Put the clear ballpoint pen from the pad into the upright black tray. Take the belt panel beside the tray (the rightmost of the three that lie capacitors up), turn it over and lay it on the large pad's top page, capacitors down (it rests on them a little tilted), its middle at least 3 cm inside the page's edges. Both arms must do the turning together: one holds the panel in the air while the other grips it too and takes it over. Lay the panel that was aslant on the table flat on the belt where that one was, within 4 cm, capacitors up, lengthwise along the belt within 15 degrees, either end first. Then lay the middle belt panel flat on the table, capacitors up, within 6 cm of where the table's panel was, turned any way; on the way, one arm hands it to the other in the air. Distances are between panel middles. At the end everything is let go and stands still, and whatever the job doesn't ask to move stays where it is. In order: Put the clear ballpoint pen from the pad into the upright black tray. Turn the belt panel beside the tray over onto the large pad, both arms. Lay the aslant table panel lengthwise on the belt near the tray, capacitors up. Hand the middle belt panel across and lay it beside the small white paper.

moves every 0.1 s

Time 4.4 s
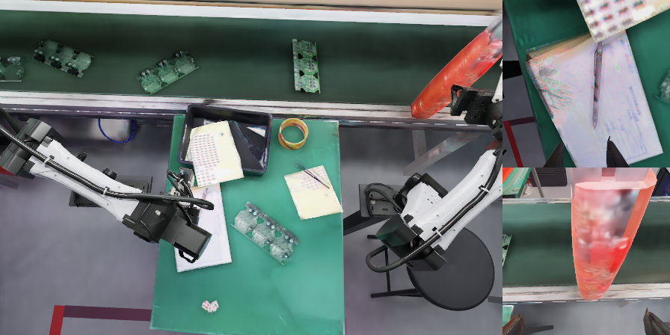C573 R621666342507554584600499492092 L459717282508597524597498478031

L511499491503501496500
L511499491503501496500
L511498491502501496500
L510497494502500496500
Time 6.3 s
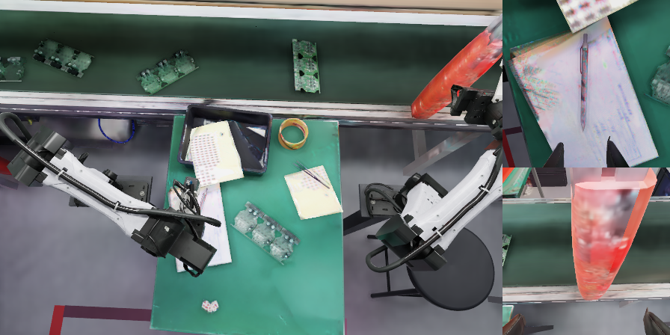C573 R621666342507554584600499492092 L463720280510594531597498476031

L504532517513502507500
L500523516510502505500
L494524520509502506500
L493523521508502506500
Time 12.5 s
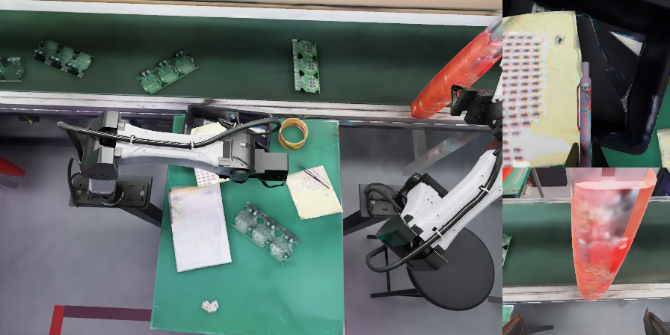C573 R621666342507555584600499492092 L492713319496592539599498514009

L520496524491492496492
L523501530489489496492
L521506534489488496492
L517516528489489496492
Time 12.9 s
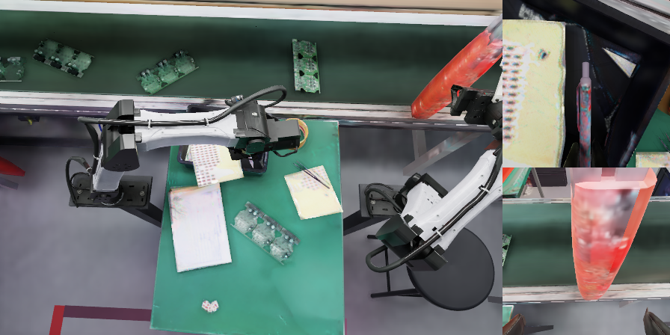C573 R621666342507555584600499492092 L497716330493596529596499528009

L514523522489490497492
L507530512490492499492
L504533505492494499492
L499530500494495501492
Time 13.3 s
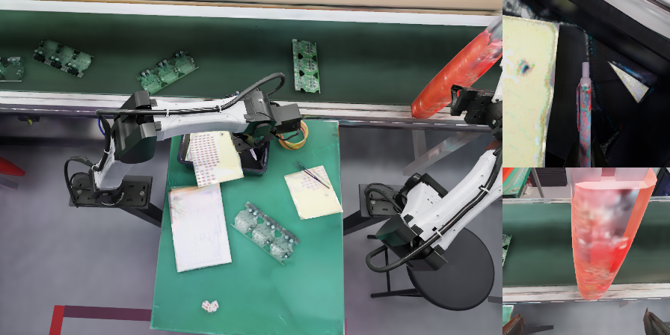C573 R621666342507555584600499492092 L497725335490598519593503536009

L498528497496497501492
L502528498
L503521498
L502515499
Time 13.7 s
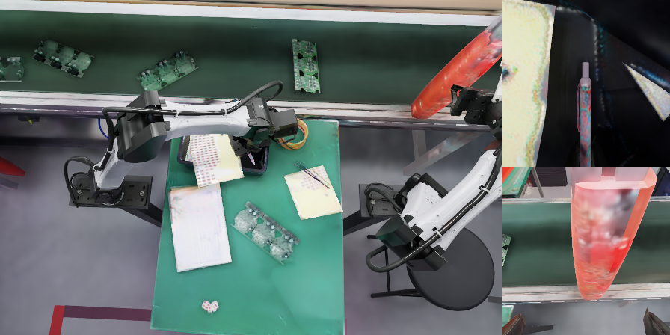C573 R621666342507555584600499492092 L496735334488598516593506537009

L503508500
L504504500
L504502500500499500514
L504502500500499500512
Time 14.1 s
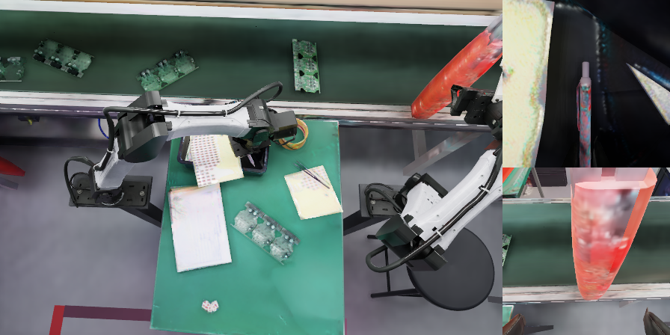C573 R621666342507555584600499492092 L496736334488598516593506537011

L504502500500499499508
L506499501
L505497501
L504497500
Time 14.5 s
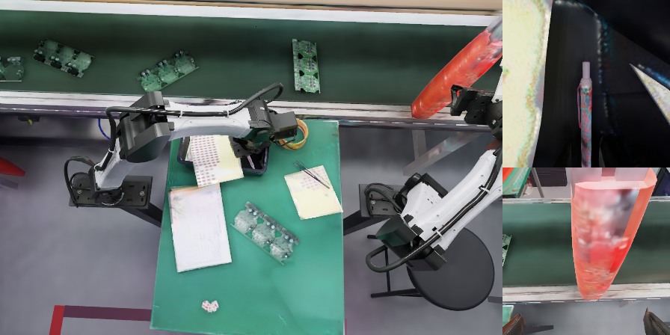C573 R621666342507555584600499492092 L496737334487598515592506538020

L510479502502499495500
L515461504503500492500
L510456509503503492500
L501457513503506493500
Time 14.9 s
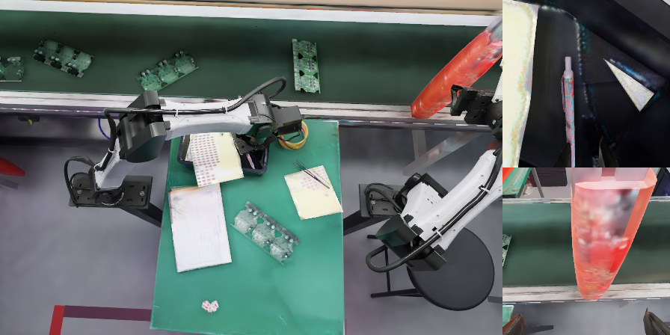C573 R621666342507555584600499492092 L499731336492598516592501538020

L486461519504510494500
L478461523505514494500
L469463523506518495500
L467468524507520495500
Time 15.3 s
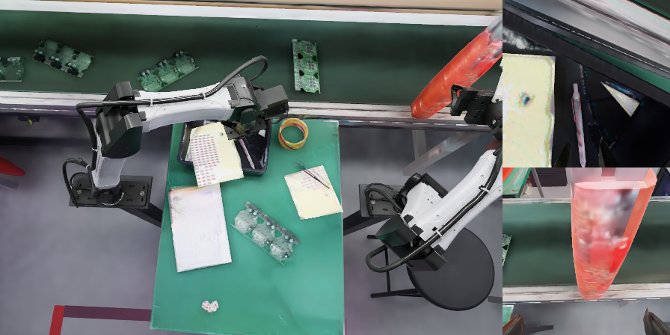C573 R621666342507555584600499492092 L493723343499598519596495529020

L464472524509522496500
L461474523510523497500
L460476521510523497506
L459478521511524498506
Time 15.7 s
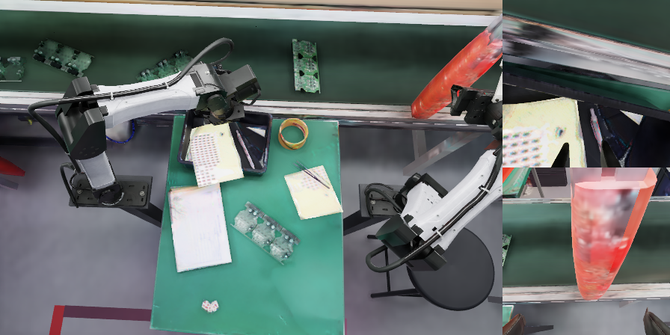C573 R621666342507555584600499492092 L483717352510596525598487511024

L459481520511524499507
L459485518512524499500
L460489517512524499507
L459491515512524500505
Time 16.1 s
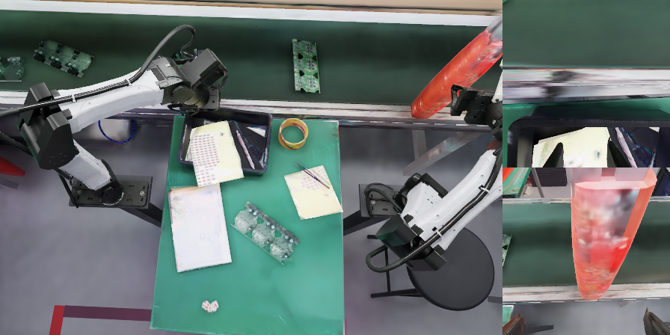C573 R621666342507555584600499492092 L470714361520592533598482492033

L460495514512524501506
L461499513512524501500
L462503512512524502506
L463505510512525503500
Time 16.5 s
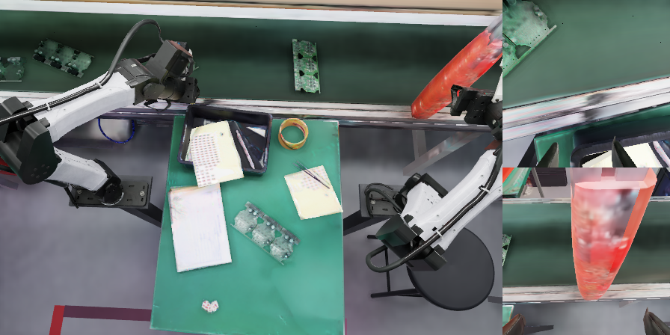C573 R621666342507555584600499492092 L457715369527588540595483474040

L464505510512525503500
L465505510512525503500
L467505510510525504500
L469505510509526504500
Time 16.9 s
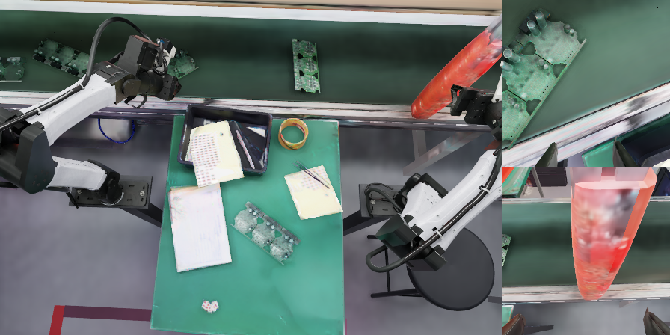C573 R621666342507555584600499492092 L444719376532585543590487458041

L471503512509527504500
L472502514510527504500
L475500516510526503500
L477497519511526503500
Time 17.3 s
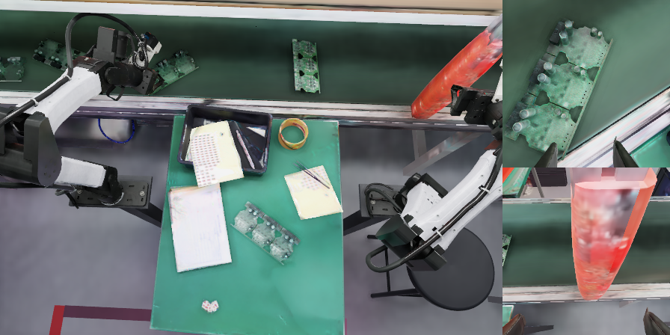C573 R621666342507555584600499492092 L433720382536583542583492444041

L487491517511522501500
L486490517511522501500
L484493515510521500500
L486496511508517500500
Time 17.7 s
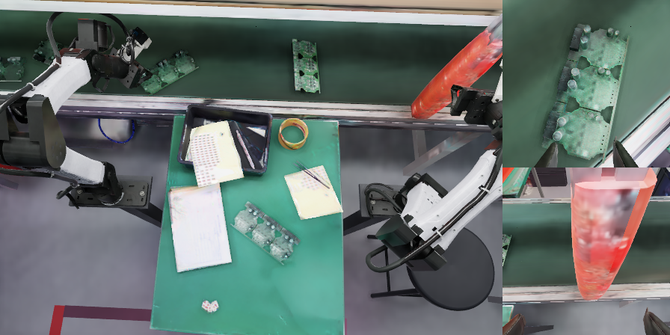C573 R621666342507555584600499492092 L424721388542581542573497432041

L490498506507517500500
L492497504507516499500
L490497505507514499500
L493497504506513499500
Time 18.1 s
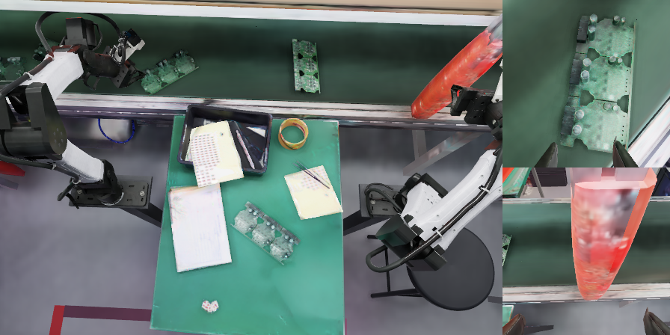C573 R621666342507555584600499492092 L418723390546580539565499424041

L498495503506511499500
L499494503505509498500
L499495502505508498500
L498496502504508498500
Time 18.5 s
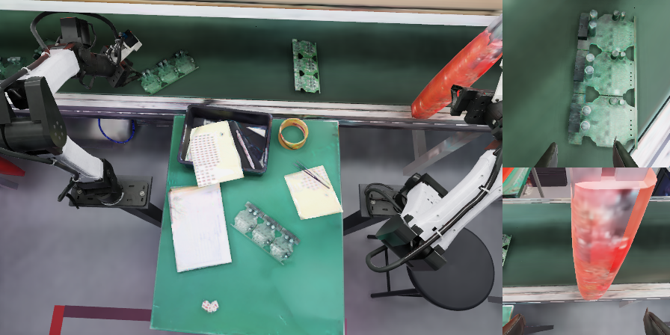C573 R621666342507555584600499492092 L416724391549579538560500420041

L497496502504508498500
L497496502504508498500
L499495502504507498500
L502494501504506498500
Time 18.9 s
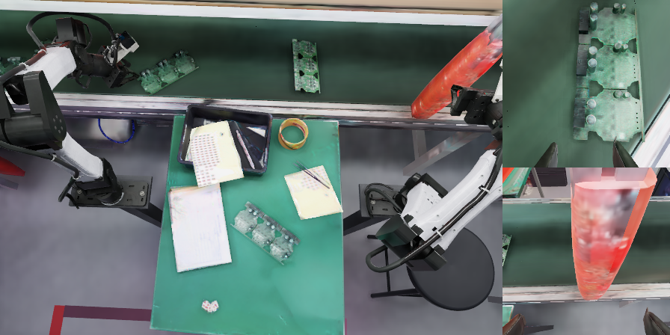C573 R621666342507555584600499492092 L414725391551578536558500418041

L504493501504504498500
L504492501503503498500
L504493501503503498500
L504493501503503498500
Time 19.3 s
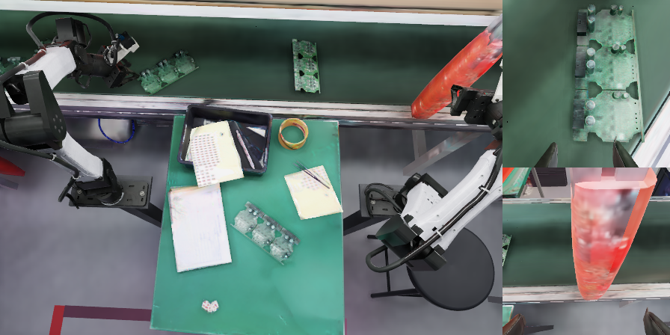C573 R621666342507555584600499492092 L414725391552577536556501417041

L503493501503502499500
L502494501
L501495501
L500495501
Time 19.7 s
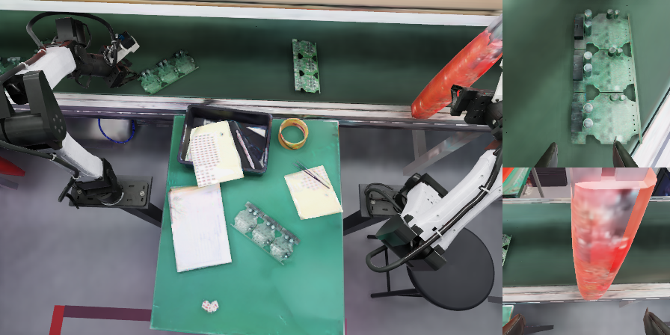C573 R621666342507555584600499492092 L415725391553577536555501416041

L500496501
L500496501
L500496501
L500497501
L500498501
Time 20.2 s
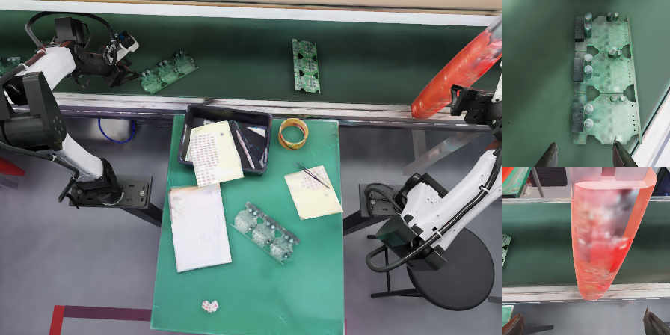C573 R621666342507555584600499492092 L415724391553576537555502416041

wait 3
L505505503498500500500
L510511506496500500500
L513516509495500499500
L515523507493500499500
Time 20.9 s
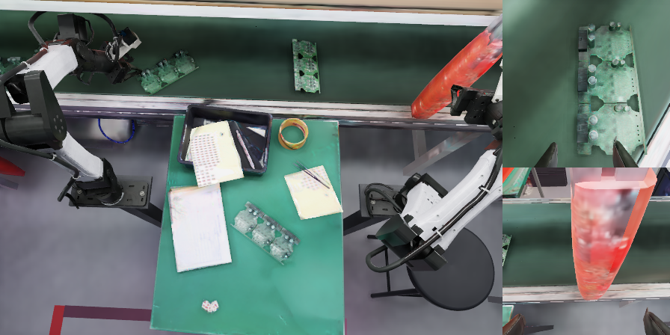C573 R621666342507555584600499492092 L417723394554575538554504416041

L511525503492499500500
L508524500492498500500
L506523499493498500500
L506524497493499500500
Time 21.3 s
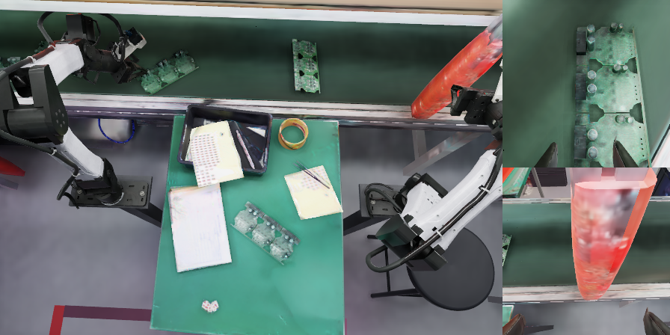C573 R621666342507555584600499492092 L420726396555576536554501416041

L506525495493499501500
L506526494493499501500
L505525495493499501500
L504525495493499501500
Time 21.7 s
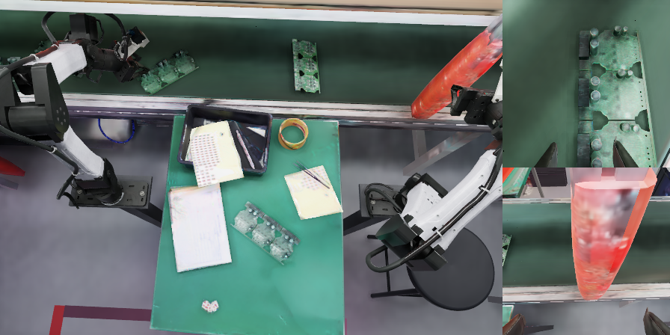C573 R621666342507555584600499492092 L421727397554575537554502416041

L503524493493499501500
L503522492493499501500
L503522491492500500500
L503522491492500500500
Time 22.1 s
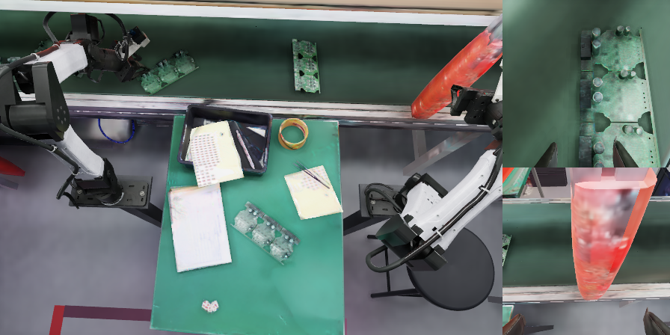C573 R621666342507555584600499492092 L421727398554575538555503416041

L503522491493500500500
L503520491493500500500
L502516492494500501500
L501512493496499501500
